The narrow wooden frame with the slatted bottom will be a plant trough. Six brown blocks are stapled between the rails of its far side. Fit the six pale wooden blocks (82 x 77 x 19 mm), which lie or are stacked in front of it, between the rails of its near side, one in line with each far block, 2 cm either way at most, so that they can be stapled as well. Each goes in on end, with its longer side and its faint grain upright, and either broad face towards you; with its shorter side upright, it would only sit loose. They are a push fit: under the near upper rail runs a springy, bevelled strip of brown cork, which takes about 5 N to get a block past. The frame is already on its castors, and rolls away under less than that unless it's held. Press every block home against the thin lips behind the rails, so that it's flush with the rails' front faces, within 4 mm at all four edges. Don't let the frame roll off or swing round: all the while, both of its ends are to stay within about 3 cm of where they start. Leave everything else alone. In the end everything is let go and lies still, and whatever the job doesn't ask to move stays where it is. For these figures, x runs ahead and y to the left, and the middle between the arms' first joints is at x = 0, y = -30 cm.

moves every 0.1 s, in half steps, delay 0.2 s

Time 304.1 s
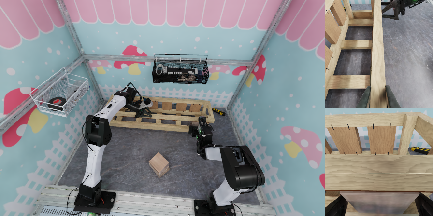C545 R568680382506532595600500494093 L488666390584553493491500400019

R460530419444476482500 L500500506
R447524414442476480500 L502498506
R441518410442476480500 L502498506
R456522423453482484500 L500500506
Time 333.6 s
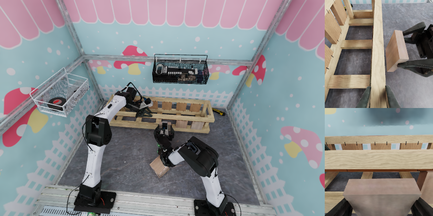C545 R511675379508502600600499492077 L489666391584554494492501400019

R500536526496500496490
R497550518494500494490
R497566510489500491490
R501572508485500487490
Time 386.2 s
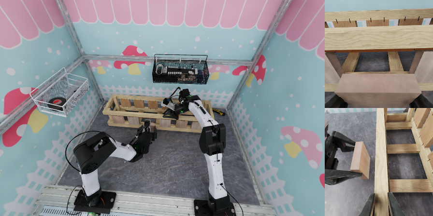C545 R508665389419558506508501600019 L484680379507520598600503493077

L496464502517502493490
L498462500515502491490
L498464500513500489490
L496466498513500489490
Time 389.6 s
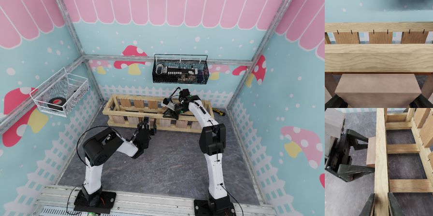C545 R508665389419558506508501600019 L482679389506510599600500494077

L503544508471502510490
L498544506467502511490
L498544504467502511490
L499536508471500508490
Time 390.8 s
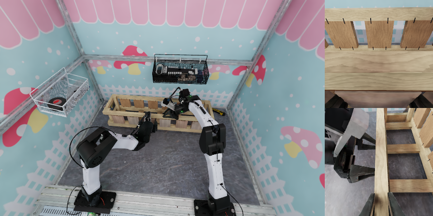C545 R508665389419558506508501600019 L484680393506528596600500493077

L501498514
L501498514
L503498512
L503498510
R502500496 L503498510
R502500496 L503498510
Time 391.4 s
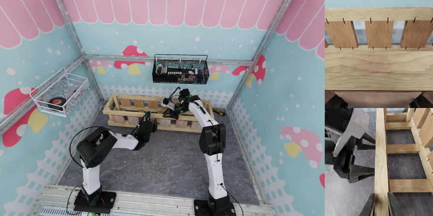C545 R508665390419558506509501600019 L484680393506528596600500493077

R502500496 L503498510
R502500496 L503498510
R502500496 L503498508
R502500496 L503498510
L503498510
L503498510
L503498510
L500502504500500500490
L500506498498500502490
L500506498498500502517
L498506498498500502517
L500506498498500502516
L502512494
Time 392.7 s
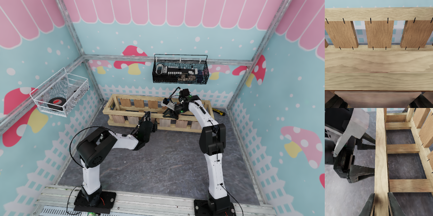C545 R508665390419558506508501600019 L483679394506528596600500493084

L503514490
L503514490
L503512482
L500512476498500502500
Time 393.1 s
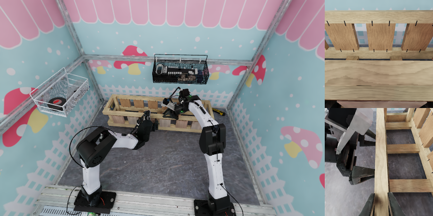C545 R508665389419558506508501600019 L483679394506527596600500494093

R502502502 L493512460
R504504504500500498490 L490508447
R504502504500500498540 L487494431500496502500
R504502504500500498540 L486478425504494500500
R507504510500504496540 L490466425504496498500
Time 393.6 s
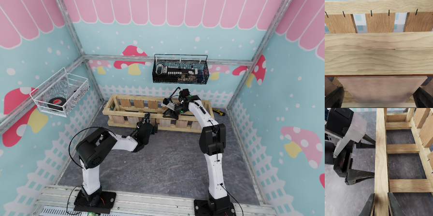C545 R507665389418558505507501600024 L482683389506530595600502493093

R530522528499514488537 L492468426504498498500
R547528538499520482531 L490480449
R551528540498522480514 L486494469
R553518540496522480500 L485508485496496504500
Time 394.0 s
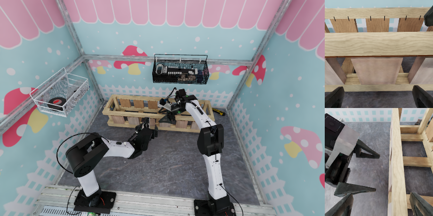C545 R500661383415552496498503600086 L483677379508527596600500492093

R555510538494522478500 L483512487496496506500
R553496538496520478500 L485510487496496504500
R553498538492520479500 L485508487496496504500
R557510538492520479500 L489506491
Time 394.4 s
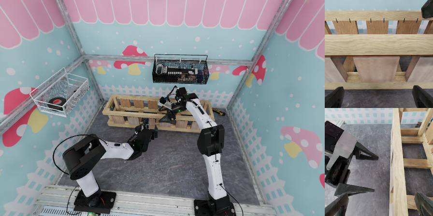C545 R501655382414551496497503600093 L483676378508527596600499492093

R561534539490522477500 L496500494
R563548541488522475500 L500500496
R562560549490524475500
R566562547490524477500
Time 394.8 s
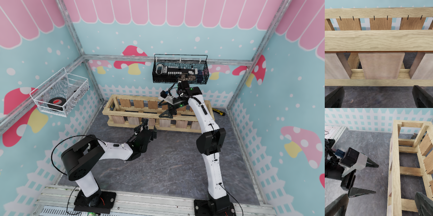C545 R501642380413550497496498600093 L481677377506528596600501494093

R567572541488524477500
R569558539492524477500
R567530539502524480500
R563518539509522481500
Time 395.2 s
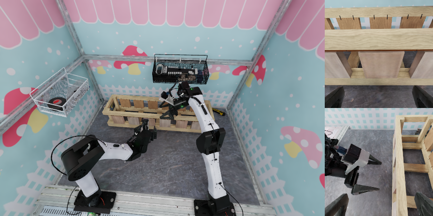C545 R503646378414551494496505600093 L481677376506528596600501494093

R563524537506522479500
R563530541506522479500
R562540545504524480500
R560544549502524480500
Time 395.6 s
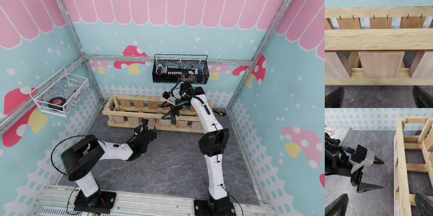C545 R505642376414551495497503600093 L481677376506528596600501494093

R556542554502524480500
R553542556502522480500
R553544556502522480500
R553542556502522480500
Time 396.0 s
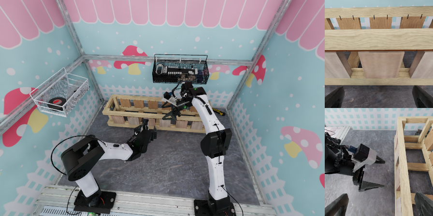C545 R506642375414551496497503600093 L481677376506528596600501494093

R546544551502522480500
R533544540500516480500
R518542525498512480500
R511536515497508484500
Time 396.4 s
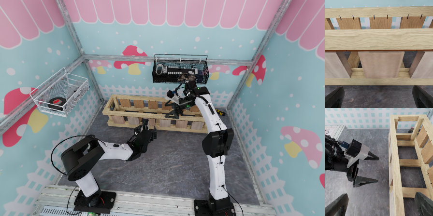C545 R510642379414552502503501600093 L481677376506528596600501494093

R505530512497504488500
R505524508497502492500
R502516504
hold
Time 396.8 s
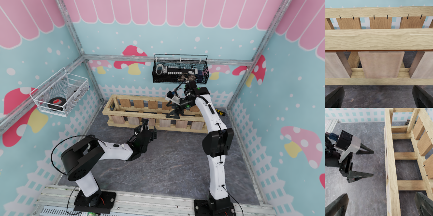C545 R512646382418557505507501600093 L481677376506528596600501494093

R500494496
R500492494
R500492494
R500492494
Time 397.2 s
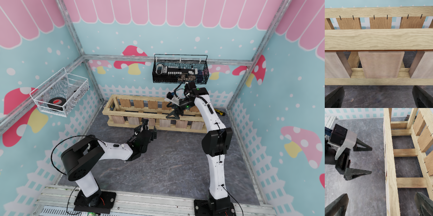C545 R513648382419559505507502600093 L481677376506528596600501494093

R500492496
R500492496
R498492496
R498492498
R498492498
R500492498
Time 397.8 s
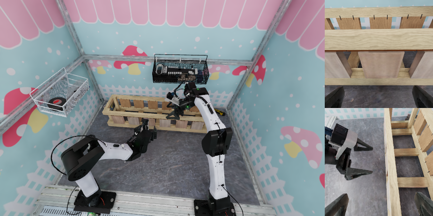C545 R513648382419559504507503600093 L481677376506528596600501494093

R498492498
R498492498
R498492498
R500492498
R500492500
R500494498
R500494498
R500496500
hold
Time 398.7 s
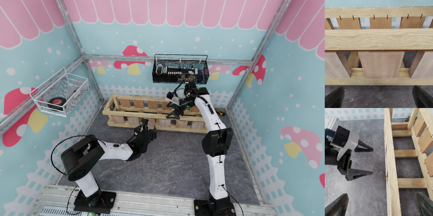C545 R513647382419558505507502600093 L481677376506528596600501494093

done
